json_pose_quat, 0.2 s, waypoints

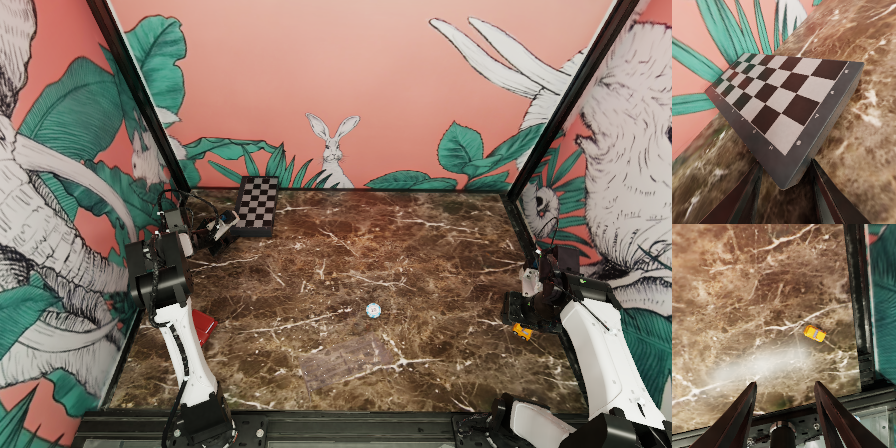R 209 -359 141, 26 -7 -96, -25 -97 1, 60. L 547 382 21, 68 -52 -52, -72 -60 -35, 48. Camera -124 67 878, 64 -1 -77, 0 -100 2
{"right": {"position": [0.209, -0.359, 0.141], "rotation": [0.021, 0.983, -0.123, 0.133], "gripper": 0.060}, "left": {"position": [0.547, 0.382, 0.021], "rotation": [0.056, 0.749, -0.446, 0.487], "gripper": 0.048}}

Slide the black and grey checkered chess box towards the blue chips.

{"right": {"position": [0.209, -0.360, 0.141], "rotation": [0.022, 0.983, -0.123, 0.134]}, "left": {"position": [0.564, 0.378, 0.024], "rotation": [-0.060, 0.705, -0.492, 0.507], "gripper": 0.042}}
